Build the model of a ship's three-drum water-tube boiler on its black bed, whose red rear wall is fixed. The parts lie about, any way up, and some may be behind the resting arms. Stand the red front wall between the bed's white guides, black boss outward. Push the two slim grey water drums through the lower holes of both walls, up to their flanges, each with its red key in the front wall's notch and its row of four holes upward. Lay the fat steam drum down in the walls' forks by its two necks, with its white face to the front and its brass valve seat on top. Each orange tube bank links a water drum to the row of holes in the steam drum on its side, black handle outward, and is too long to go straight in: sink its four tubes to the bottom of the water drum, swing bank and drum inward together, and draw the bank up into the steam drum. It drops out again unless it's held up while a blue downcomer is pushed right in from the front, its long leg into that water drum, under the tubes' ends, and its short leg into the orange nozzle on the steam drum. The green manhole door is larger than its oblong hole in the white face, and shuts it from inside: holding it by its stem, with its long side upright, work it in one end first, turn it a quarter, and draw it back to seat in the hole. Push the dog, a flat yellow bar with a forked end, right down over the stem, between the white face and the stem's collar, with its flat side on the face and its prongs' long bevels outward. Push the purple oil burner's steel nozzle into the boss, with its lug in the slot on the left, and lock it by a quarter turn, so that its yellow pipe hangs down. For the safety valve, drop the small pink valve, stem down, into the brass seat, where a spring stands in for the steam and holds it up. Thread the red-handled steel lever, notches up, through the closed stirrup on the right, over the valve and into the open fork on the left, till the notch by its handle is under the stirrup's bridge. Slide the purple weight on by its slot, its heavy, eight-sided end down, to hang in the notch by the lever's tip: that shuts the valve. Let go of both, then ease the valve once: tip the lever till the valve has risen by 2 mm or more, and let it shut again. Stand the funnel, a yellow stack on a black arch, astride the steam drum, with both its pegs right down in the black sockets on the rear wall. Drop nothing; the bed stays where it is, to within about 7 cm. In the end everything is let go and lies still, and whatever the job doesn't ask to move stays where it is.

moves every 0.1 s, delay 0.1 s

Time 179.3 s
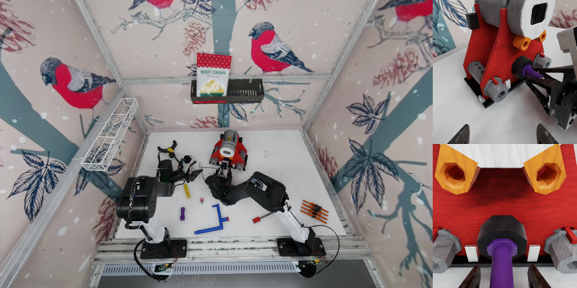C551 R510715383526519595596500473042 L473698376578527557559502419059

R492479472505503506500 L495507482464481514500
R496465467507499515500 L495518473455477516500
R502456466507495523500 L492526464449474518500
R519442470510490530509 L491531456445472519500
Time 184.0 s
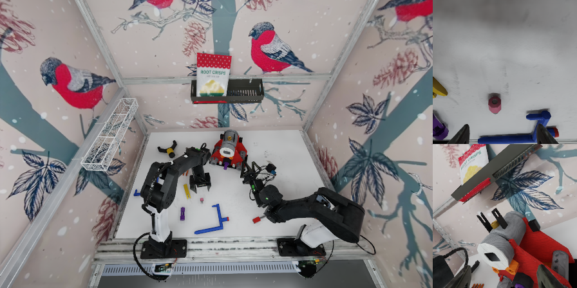C551 R534671362479486597580554525060 L477716346507596472599497512059

L493501484492500504500
L493501484493500503500
L493501484493500503500
L493501484493500503500
L493501484493500504500
L493501484493499504500
L494501484493499503500
L493501485493499503500
L493501485493499503500
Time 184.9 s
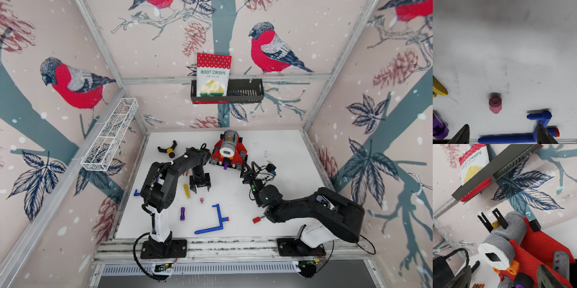C551 R534671362479486597580554525060 L476716345506596471599497512059

L494501486494499503500
L494501486494500503500
L494500486494500503500
L494500487494499503500
L494500487494499503500
L494507486493500503500
L495514485493500503500
L495520483493500504500
L495523484494500503500
L497521485495500502500
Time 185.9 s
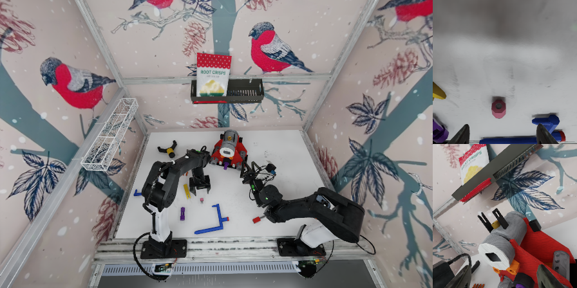C551 R534671362479486597580555525060 L476719343505595468599499511059

L498519487496500502500
L498517488497500502500
L498515488497499502500
L498510489497499502500
